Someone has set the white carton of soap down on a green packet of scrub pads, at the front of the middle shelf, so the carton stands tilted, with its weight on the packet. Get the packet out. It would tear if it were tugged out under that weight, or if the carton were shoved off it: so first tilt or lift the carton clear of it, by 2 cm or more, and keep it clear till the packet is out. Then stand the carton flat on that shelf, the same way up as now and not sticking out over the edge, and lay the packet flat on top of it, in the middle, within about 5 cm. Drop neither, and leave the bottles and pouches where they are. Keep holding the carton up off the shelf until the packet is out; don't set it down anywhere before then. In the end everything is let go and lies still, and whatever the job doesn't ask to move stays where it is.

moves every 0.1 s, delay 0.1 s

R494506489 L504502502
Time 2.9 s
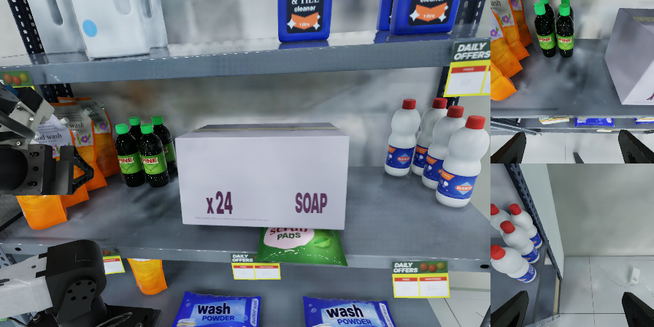C526 R661529363512554583599501485093 L422551354511553584599498488092

R489512478 L508504504499500500500
R482516469500499498500 L513506507498500501491
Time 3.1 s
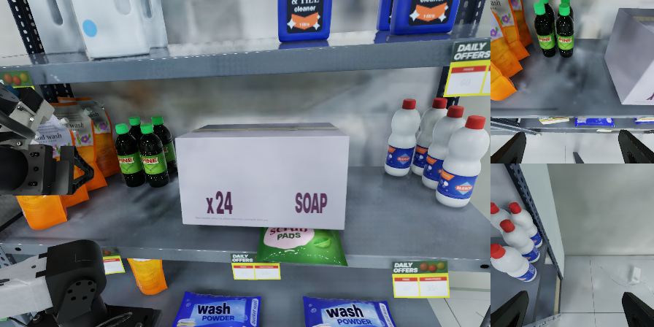C526 R661533361511556582599504484093 L423551354511553584599498488092

R477508466502498494500 L516507508498500501491
R473504467503497492500 L518508509497500501500
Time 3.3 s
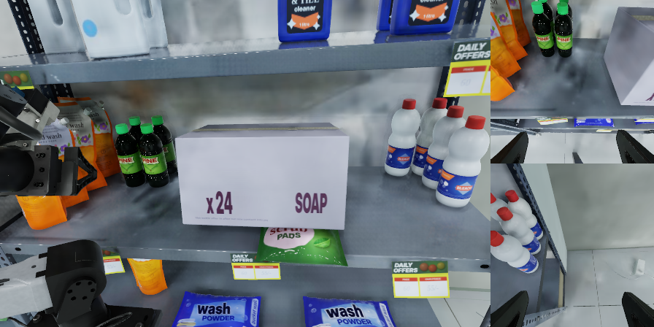C526 R659537356511557581598505483093 L424552355511553584599498488086

R479498479503497492500 L512507506
R479501480502496491494 L513507506498499500493
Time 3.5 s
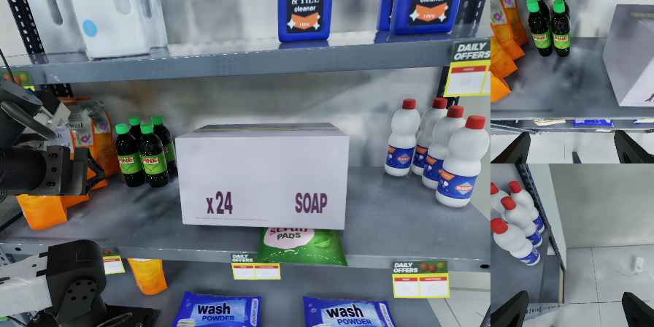C526 R656539350512557581598503483093 L427553356511555583599499488084

R476506478501497492493 L515507508498499499493
R473510472500498491500 L517509508497499501500
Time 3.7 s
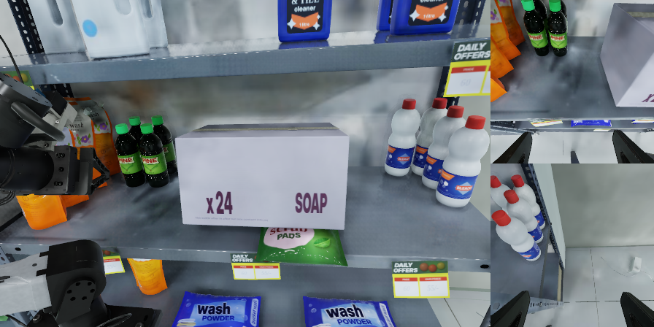C526 R652542346513558581599502483087 L429554358512555582599498488078

R480503482501497491500 L512507506
R478504484500496490500 L511506507499498500492
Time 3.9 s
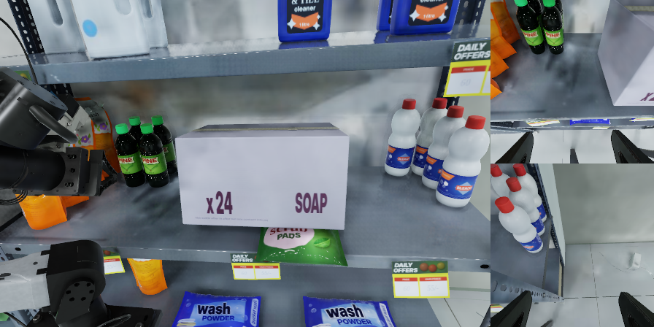C526 R649544341515558580599499483086 L432555359512557581599499486078

R474509482499496491500 L513508507498499500492
R469513477498497491500 L517510508
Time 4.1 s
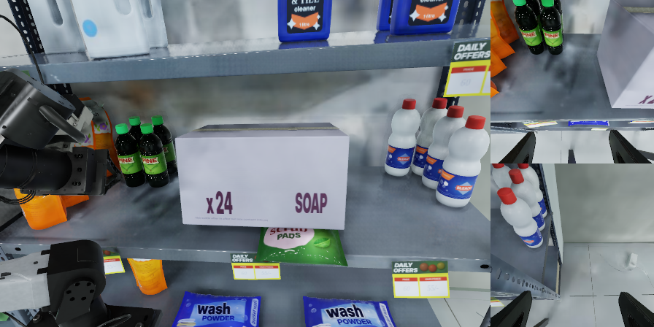C526 R645547338515559579599497484086 L434556360512557581599498487071

R479506485499497490500 L513508506497499502500
R477508488497495490494 L512508505498499501492
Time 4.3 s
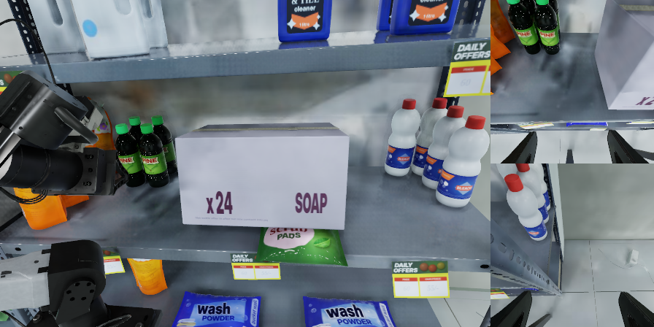C526 R642549335515560579599496484086 L436557360512558581599498487071

R471512489496495491494 L514508506498499500492
R465517486495495491500 L517509508
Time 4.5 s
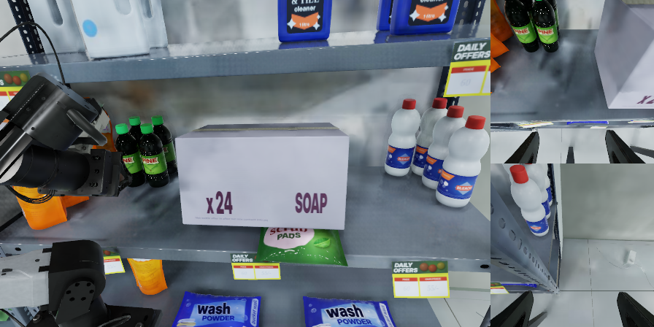C526 R638550334516560578599493486082 L438558361512559580599499486065

R476511490495496491500 L511507506
R476512493494494492500 L510508505499499500493
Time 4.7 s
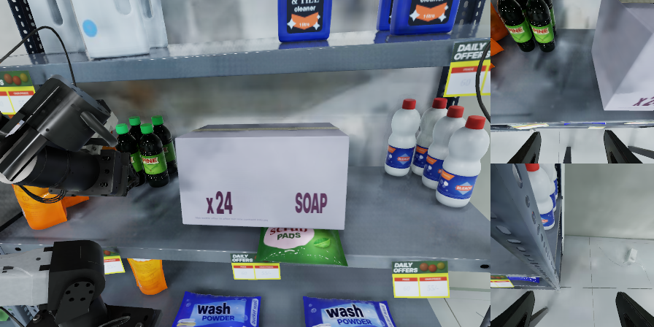C526 R633553331516562577599490487081 L441559362512560579599499486063

R470516494494494495500 L512506506500498499493
R463521494493493496500 L514508507
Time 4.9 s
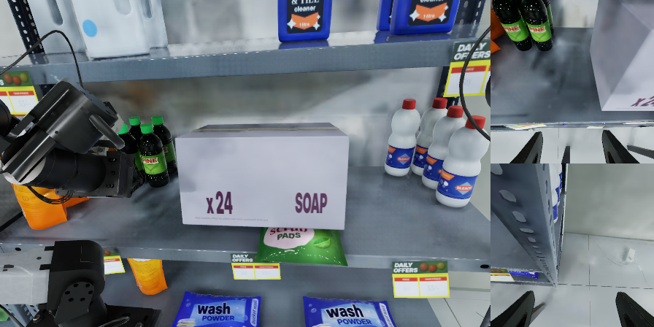C526 R629555330515564576599488490081 L442560362512560579599498486058

R475514495494495494500 L510507505
R475515499494494496494 L509507505500499500493
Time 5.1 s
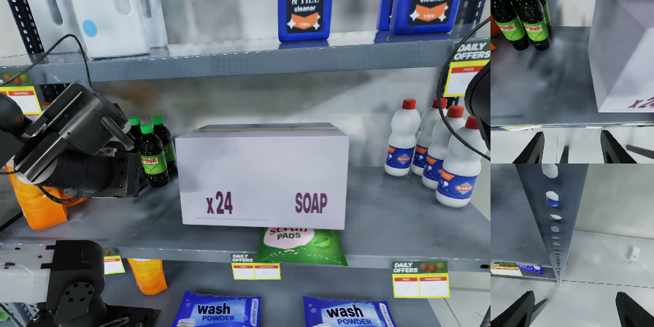C526 R622559329513566574599486495081 L445562363512561578599499486057

R470518503494493499494 L511506505500499499493
R462522505493492502500 L513509506
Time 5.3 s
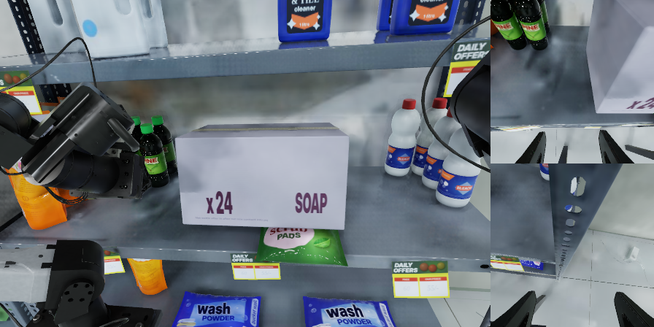C526 R619562330512568572599486497075 L447562364513561578599497486051

R472515504494494501500 L509508504
R473516507494496504500 L513509503500500500490
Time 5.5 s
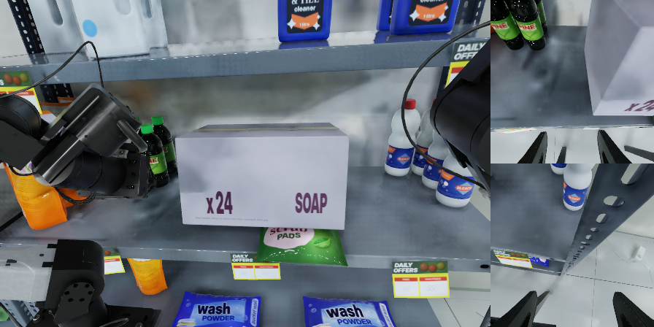C526 R614564330509570571599486501075 L448563365512561578599498487051

R470519512494496507500 L518510504501501499490
R465522515493498510500 L522514505501501499495
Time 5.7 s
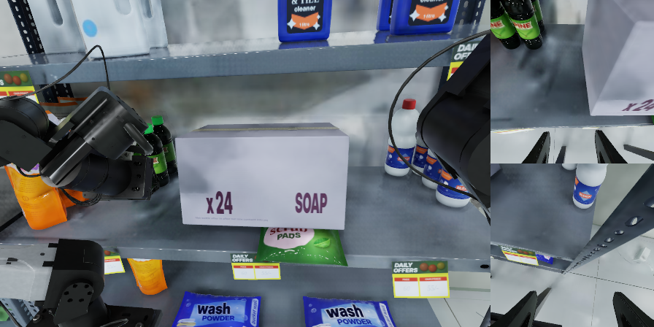C526 R608568333503573568599488509075 L452565365514562578599496485041

R476515510495502509500 L513510504
R476512512496506513500 L516511502503500501486
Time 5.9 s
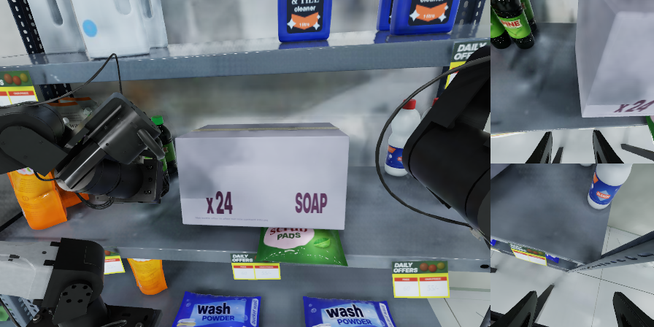C526 R603570335499575566599489513075 L455567365515562577599497483041

R473510518498507515500 L522513501505500500486
R466511523498508518500 L527517500505501500493
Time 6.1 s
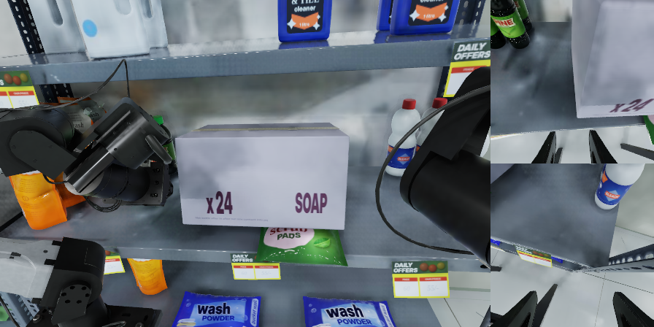C526 R601571338497576565599491515075 L458568365517561577598496481031

R476508514497511517500 L516512502504498500500
R476505512498514519500 L515509500506498499487
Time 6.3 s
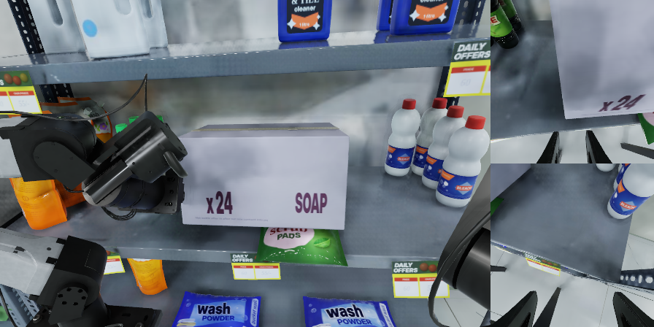C526 R594572343490575566598497518075 L464572365518561577598498479028

R473503515499513519500 L519510498508500498487
R465501519501510520500 L523513496509501498494
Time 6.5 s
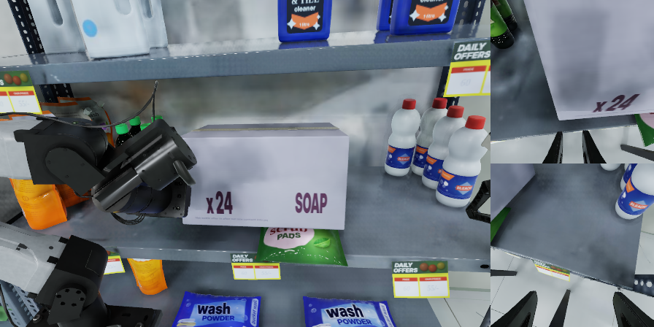C526 R590573346487573567599503517075 L468574364520558578597497477015

R477502511499512517500 L512509499508499499500
R477503507497514519500 L511507498509499498492
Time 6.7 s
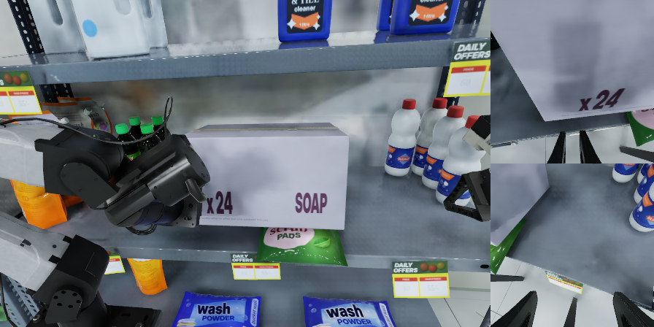C526 R583572349480571568598511517075 L472577363521557580597499475015

R473500509500512518500 L515507496511500497492
R468499510501510519500 L517508494511500497500
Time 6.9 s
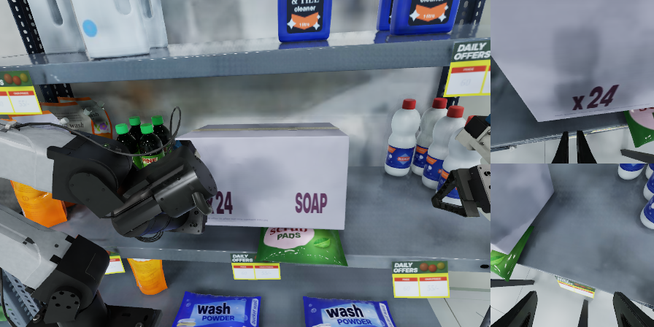C526 R579572351476568569597517517075 L475578362525553581596497473005

R467500508500512521500 L513510495512499499495
R467500507499513522500 L512509495513499497495
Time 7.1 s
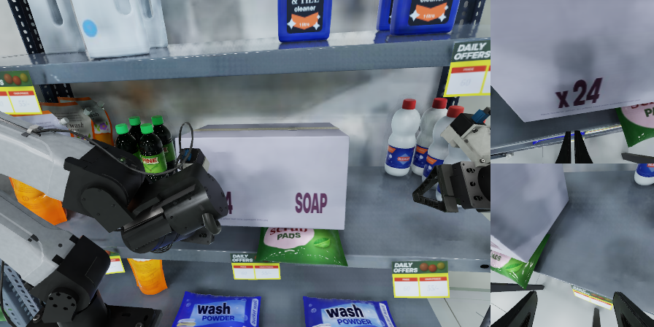C526 R571571353469564571595526518075 L478581360525550583596500471000

R475500505499513519500 L510505497512499496500
R477499505498515520500 L507505498512499497500
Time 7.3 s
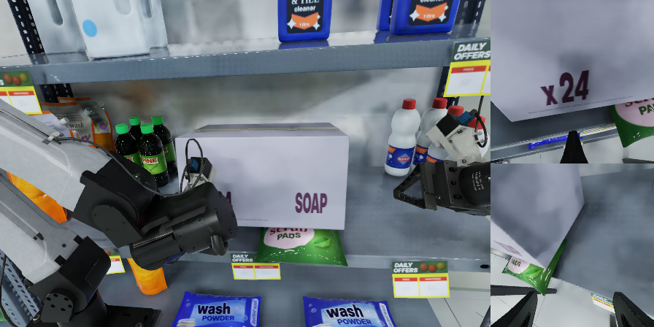C526 R564571353462560571591536519075 L481583359527545585595500470000

R473498505499514521500 L507505498512499497500
R480498504499513518500 L504504499511499499500
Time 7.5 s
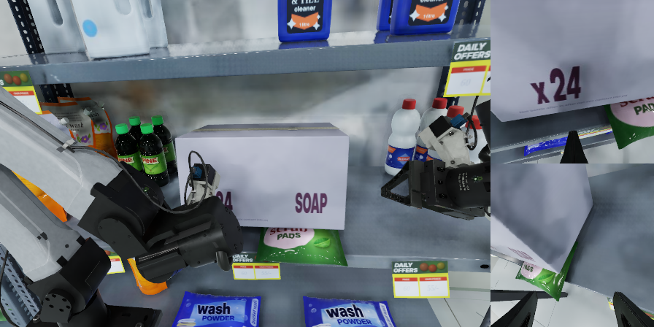C526 R557570354457555571588545518075 L483584358529541587595499469000

R481499503498515519500 L502505499511498499500
R477496503499515521500 L503505499511498498500
